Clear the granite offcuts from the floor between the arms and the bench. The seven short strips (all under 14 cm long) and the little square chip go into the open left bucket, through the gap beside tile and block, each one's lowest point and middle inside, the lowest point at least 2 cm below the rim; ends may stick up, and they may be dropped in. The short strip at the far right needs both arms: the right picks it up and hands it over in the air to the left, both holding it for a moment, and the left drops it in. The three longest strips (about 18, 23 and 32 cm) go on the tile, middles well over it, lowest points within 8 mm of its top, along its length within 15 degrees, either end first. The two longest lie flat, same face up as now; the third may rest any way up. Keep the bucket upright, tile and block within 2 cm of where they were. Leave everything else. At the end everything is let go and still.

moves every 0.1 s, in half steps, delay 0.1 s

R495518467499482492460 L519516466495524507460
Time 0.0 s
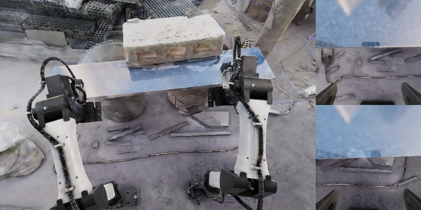C558 R560651353495588547600501509094 L433652336494589545599501511094

R487534434498462486460 L537534435490546517460
R480564400497436475467 L557560411482574526466
R473570387500418470487 L568570402481594532486
R471598415498408469493 L560600432475604533492
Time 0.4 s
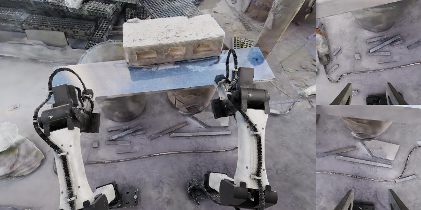C558 R558660342494591541596494527046 L438660327498592539599507489046

R474620454494404471500 L546628462469604534500
R479640493490404472500 L533646493469602534500
R480644515489406474500 L527650510475598535500
R486640528491406475500 L521648521481596534500
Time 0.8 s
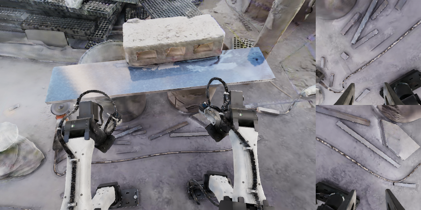C558 R555682331491596527574488566043 L447682319502598520579511439042

R491642535491408475500 L520648529485596534500
R498638546492408473500 L517634555483598532500
R498630554492406473500 L516620577483600532500
R499592568493412475500 L507580594486590526500
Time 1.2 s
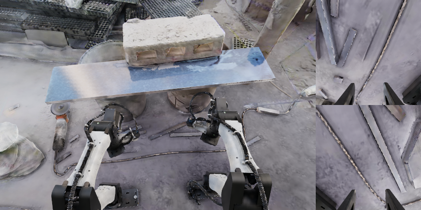C558 R554706334493599512537492593043 L452707321495600505539506408042

R500560575495418477500 L503552593489578521500
R500524557500444484500 L497514568496552514500
R502498541505466491500 L497492548503532508500
R502490516505482495500 L498486518503518505500
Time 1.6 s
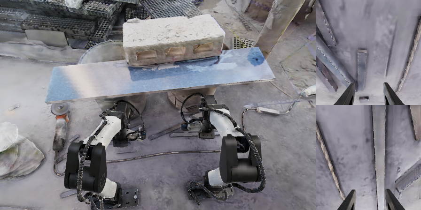C558 R553718343499600506502494600043 L453718333488599501506502400041

R501492504501490496500 L497490504499512504500
R500494500498494498500 L498490502499508504500
R498494500 L498490500497506504500
R498494498 L498490500
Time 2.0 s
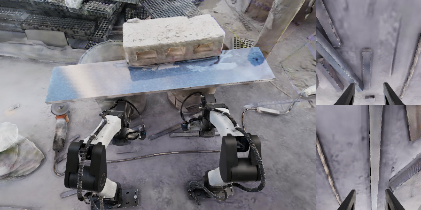C558 R554717345500600508497492600043 L453717335487599503501503400041

R499496496 L498492498
R499500492 L499498490
R499500490 L498500486
R500502488 L500500488
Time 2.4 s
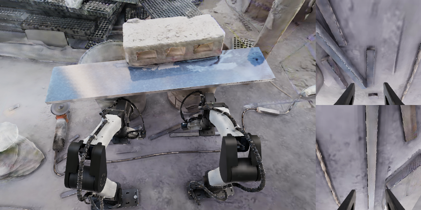C558 R553716346500600509496491599043 L453716336486599504499504400041

R501502490 L499500492
R501502492 L499500496
R501502496
hold
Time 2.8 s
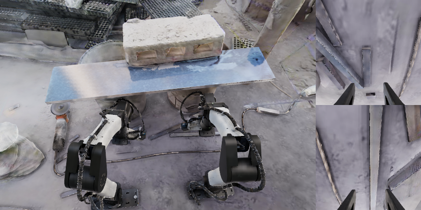C558 R553716344500600507496493600043 L453716335486599502499502400041

hold
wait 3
R499524510 L496526501
R498548518502502500500 L494550503
R497556520 L494560503
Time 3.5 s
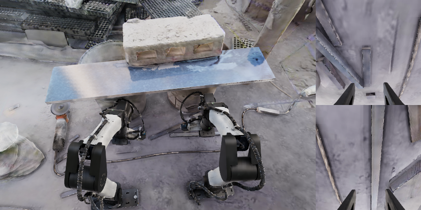C558 R553718344500600505496495600043 L453716335486599502499502400041

R499552520506502499500 L494564503
R498538518508502499500 L495548507
R498530518510502499500 L495538509506500499500
R498528512508502501500 L495532507506500499500
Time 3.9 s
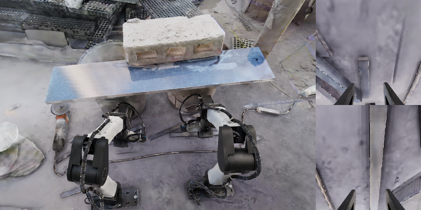C558 R553724346501600504496496600043 L453723334486599500498500400041

R499528508506504501500 L495532503
R499528506506504501500 L494532501
R499528506506504501500 L494532501
R499522506506502501500 L494526499
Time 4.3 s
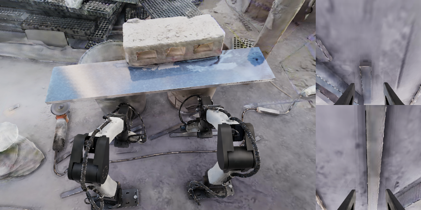C558 R553727346501600505495495600043 L453726335486599502498501400041

R499516506 L494520499
R499512504 L494516497
R500512502 L494516497
R500512502 L492516497
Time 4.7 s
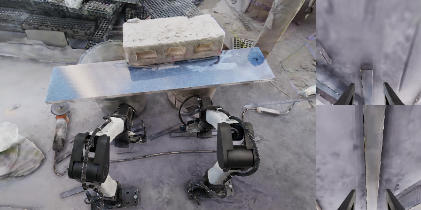C558 R553728347501600506495494600043 L453727335486599502498502400041

R500512502 L492516497
R500508502 L494514497
R500504502 L498508500
hold
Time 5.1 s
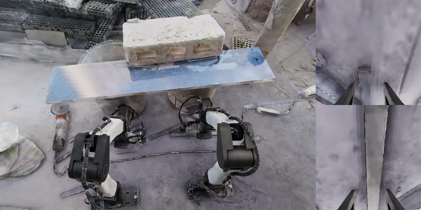C558 R553729347501600507495493600043 L452728335486599502499502400041

hold
hold
hold
hold
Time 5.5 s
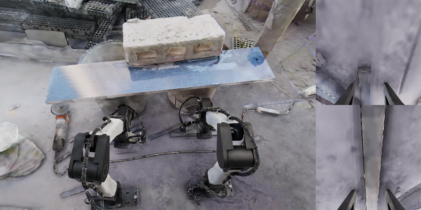C558 R553729347501600508496492600043 L452728335486599502499502400041

hold
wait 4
R498500500500500500460 L500504500502500500460
R498500500500500500460 L500504500502500500460
R500500500500500500480 L500504502502500500481
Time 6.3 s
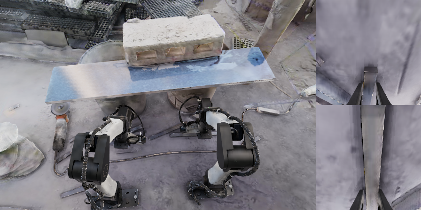C558 R553729347501600508496492600018 L452728334486599501498501400017

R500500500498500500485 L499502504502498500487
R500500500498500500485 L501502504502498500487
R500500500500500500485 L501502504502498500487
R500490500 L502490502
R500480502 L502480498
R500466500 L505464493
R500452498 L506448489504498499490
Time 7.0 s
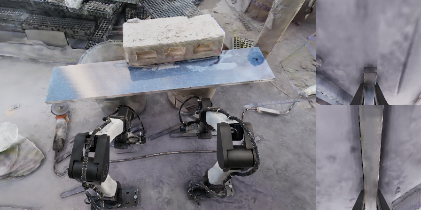C558 R553729347501600507497493600016 L452728334486599501498501400014

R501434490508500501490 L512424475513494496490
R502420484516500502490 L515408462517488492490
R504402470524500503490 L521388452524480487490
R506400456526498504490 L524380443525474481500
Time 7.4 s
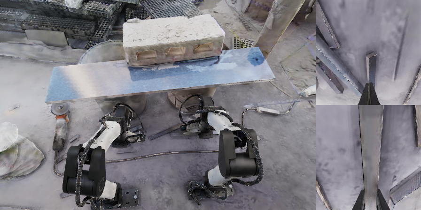C558 R553721346501599512497488599016 L452718334487598512501512401000

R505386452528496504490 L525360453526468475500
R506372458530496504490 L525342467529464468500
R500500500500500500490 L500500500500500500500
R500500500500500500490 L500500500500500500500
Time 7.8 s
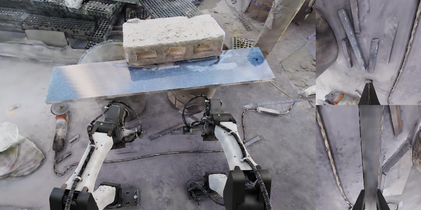C558 R554705340500596527497473596016 L454698331491595529515530406000

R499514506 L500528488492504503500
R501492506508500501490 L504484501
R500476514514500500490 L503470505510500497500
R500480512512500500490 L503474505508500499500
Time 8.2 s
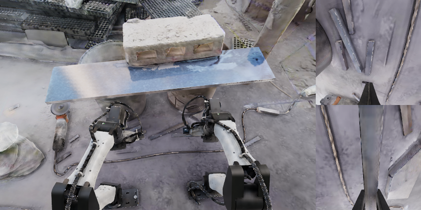C558 R554709339500598521497479598016 L454704329491597523514524404000

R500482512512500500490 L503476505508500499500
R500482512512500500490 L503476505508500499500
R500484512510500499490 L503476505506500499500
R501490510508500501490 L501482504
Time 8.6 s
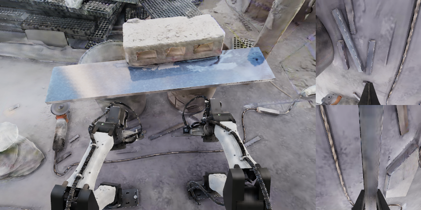C558 R554708339500597523497477597016 L454702330491596525514526404000

R501494510 L502490502
R501496510 L501498496
R499496508 L501500494
R499496506
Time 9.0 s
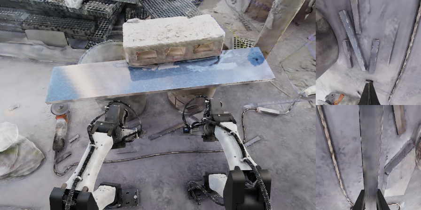C558 R554707340500597525497475597016 L454700331491596527514528405000

R499496504
hold
hold
hold
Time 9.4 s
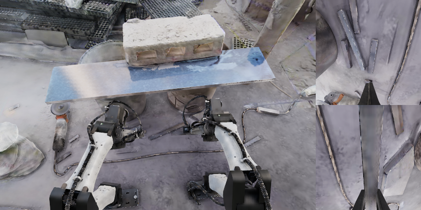C558 R554707340500597526497474597016 L454700330491596526514527405000

L500500502502500500540
L500500502500500500540
L500500502500500500525
hold
hold
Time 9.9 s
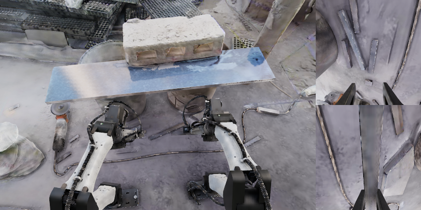C558 R554707340500597526497474597016 L454700330491596526514527405039

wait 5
L495538489487504504500
L491574481477510509500
L480612497462514513500
L471636518452516513500
L475616537464514509500
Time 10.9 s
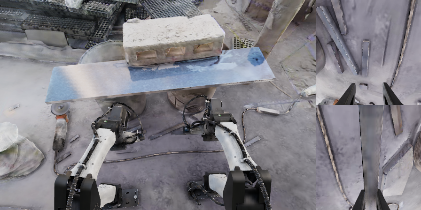C558 R554707340500597526497474597016 L453710329489599512510514401039

L476588543483510504500
L487548539502508500500
L492536529506506501500
L496530516504506501500
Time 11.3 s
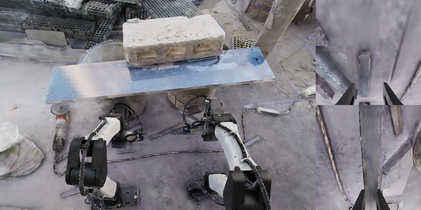C558 R554707340500597526497474596016 L450723334486599501507502400039

L495532503
L495532493
L494536485494504501500
L495534481492504501500
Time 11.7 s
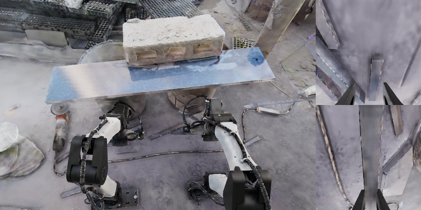C558 R554707340500597526497474596016 L450725337487599505506506400039

L495530479492504501500
L495526481494502501500
L495524479492502501500
L495524479492502501500
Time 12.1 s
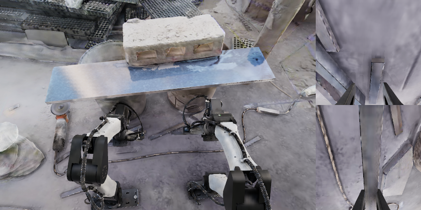C558 R554707340500597526497474596016 L450726337487599505506506400039

L495522479492502501500
L495520481492502501500
L495512489
L497504495
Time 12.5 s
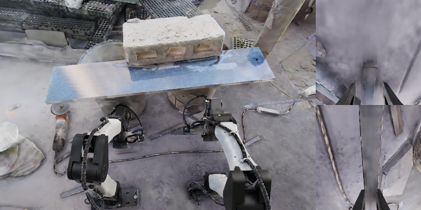C558 R554707340500597526497474596016 L450728335486599502505503400039

L496504497
L496504497
L497504495
L497504495
L496504497
L496504497
L497504495
L499504496
L498504498
L499504496500500500461
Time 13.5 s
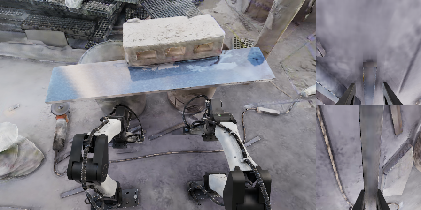C558 R554707340500597526497474596016 L450728335486599502505503400039

L498504498500500500461
L500504500500500500483
L500504502502500500487
L500504502502500500487
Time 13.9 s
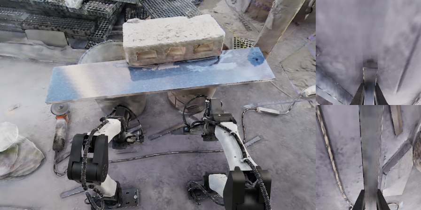C558 R554707340500597526497474596016 L450728334486599501505501400014

L500504502502500500487
R500476502506500499490 L499492504
R499450506512498500490 L499480504
R501412510522498499490 L500464502
R501390510526496500490 L502448500504498501490
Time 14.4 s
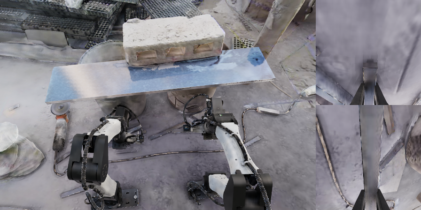C558 R554701343500595533497467595016 L450728334486599501504501400014

R500382502526496500490 L508428485512494498490
R500382500524494499490 L518408472521490493490
R498384498522494501490 L525380463532482488490
R498386500522494501490 L531374448533474482490
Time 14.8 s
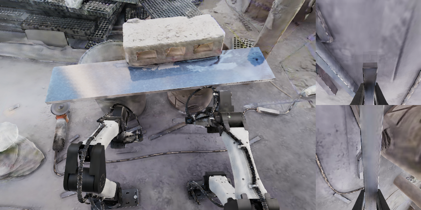C558 R554680346499586551496449586016 L449720333487599509507510401014

R495386503522494501490 L532354456534468476490
R495384505522494501490 L535340468532466470490
R494382511520496501490 L533324493533464464490
R494382517518496501490 L535310511536464461490
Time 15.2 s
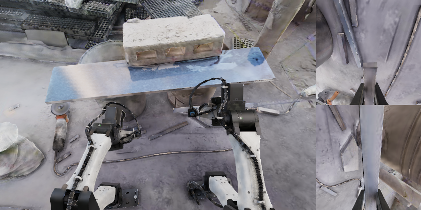C558 R554658347497576565494435576016 L451699330490596527522529407014

R492392529514496500490 L531310512536466459490
R491400539510496501490 L525314510536466459490
R489406549508494501490 L519314509538466457490
R488404559508494501490 L519312511541466455490
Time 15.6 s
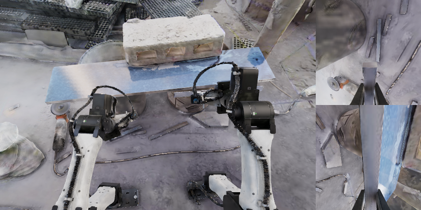C558 R554635351497567575494425566016 L452671335497589546541543419014

R483418576504494501490 L516314518543466453490
R481432590 L515318524543468453490
R481492608486496500490 L513324536543468451490
R479546618474496498490 L510322546547468450490
